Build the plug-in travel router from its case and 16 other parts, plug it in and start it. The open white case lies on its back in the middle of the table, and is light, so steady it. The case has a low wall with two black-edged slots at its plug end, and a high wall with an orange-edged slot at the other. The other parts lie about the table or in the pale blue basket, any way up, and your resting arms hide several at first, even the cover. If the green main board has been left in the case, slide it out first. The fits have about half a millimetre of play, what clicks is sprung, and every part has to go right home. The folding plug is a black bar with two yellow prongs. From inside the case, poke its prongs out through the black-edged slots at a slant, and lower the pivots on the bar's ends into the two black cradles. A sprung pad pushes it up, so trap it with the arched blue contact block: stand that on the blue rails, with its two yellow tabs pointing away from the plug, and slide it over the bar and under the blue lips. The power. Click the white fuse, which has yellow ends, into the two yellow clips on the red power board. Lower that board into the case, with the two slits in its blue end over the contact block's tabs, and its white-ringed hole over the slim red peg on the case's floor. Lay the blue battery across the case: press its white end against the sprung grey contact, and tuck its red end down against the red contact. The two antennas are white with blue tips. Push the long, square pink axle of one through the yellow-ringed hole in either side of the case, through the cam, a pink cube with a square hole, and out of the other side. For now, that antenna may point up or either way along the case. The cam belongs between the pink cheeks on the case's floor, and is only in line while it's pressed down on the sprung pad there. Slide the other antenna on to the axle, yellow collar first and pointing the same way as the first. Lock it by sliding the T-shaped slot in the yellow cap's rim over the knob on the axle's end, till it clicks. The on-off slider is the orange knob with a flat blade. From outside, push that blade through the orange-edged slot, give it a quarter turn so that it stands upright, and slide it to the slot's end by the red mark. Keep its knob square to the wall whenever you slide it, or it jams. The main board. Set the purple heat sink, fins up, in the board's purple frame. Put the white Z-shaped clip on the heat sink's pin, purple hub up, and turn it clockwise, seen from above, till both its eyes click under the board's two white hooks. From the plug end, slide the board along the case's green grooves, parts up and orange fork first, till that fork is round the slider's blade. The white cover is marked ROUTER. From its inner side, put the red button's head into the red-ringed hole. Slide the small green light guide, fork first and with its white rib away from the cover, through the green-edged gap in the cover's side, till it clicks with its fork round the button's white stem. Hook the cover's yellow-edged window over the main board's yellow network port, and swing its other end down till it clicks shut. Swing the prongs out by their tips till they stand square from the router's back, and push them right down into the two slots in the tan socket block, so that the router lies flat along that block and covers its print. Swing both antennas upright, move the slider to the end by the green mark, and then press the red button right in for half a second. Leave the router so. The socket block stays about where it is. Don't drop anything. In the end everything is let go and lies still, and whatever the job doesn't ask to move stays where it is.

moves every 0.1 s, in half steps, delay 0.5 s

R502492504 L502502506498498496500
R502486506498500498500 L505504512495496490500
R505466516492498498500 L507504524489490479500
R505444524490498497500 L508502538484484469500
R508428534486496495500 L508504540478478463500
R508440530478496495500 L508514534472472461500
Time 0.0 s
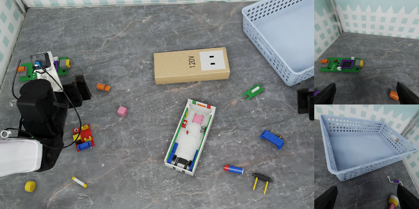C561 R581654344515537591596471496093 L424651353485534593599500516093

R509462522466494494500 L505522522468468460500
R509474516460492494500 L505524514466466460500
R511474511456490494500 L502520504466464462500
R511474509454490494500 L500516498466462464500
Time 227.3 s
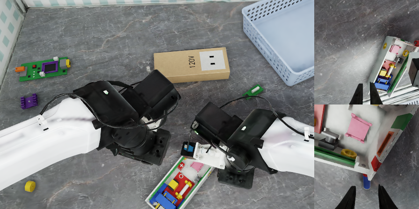C561 R526671297504599512524487596035 L482653301514599510593490465011

R512528497
R510522495
R510516495
R510512495
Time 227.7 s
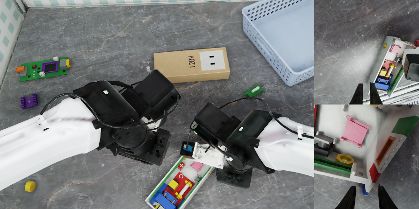C561 R526673298504599513524487596035 L482653301514599510593490465011

R512512493
R512512493
R512512493498498494500
R512510495
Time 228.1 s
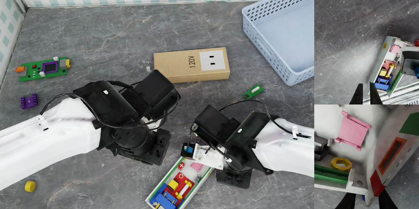C561 R526676298504599513524487596035 L482653301514599510593490465011

R508506498
R506502498
hold
hold
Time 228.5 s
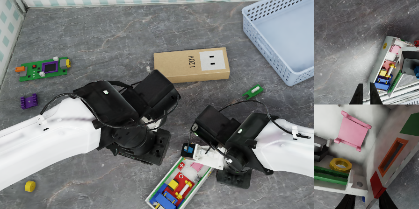C561 R526676298504599513524487596035 L482653301514599510593490465011

hold
R502500498500500500494
R500500498500500500494
R500500498500500500488
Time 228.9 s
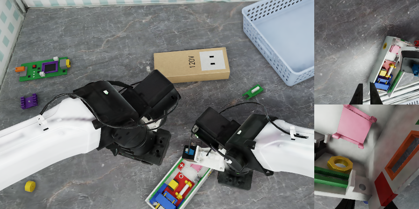C561 R527677297506599512523487597035 L482653301514599510593490465011

R498498500500500500488
R498498500500500500488
R498498500500500502489
R498498500500500502491
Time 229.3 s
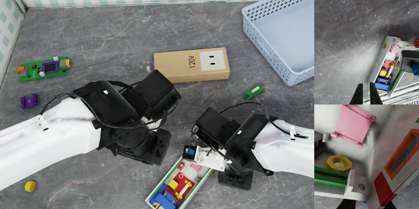C561 R528677297506599512523487597031 L482653301514599510593490465011

R498498500500500500492
R498498500500500500495
R498498500500500502495
R500498502500500500504 L503504488506504502540
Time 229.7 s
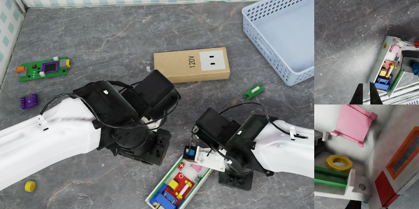C561 R528677297506599512523487597015 L482653301514599510593490465011

L509510476510506501540
L512522455524510503540
L511528437534512502538
R498488500 L509524435544510498528
